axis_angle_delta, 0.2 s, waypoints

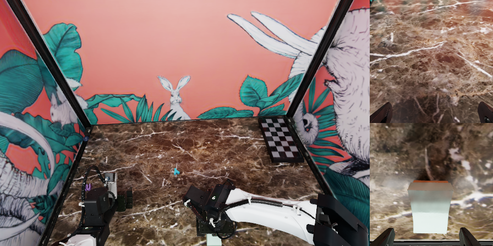R 153 -56 61, -1 -1 -100, -3 -100 1, 70. L 312 301 75, 84 2 -55, -2 -100 -6, 96. Camera -43 24 804, 70 0 -72, -4 -100 -3

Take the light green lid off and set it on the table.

right position: 0.1 -0.3 -1.8; rotation: 0.34 -0.22 -0.92 0.9; gripper: 7.0
left position: 0.0 0.0 0.0
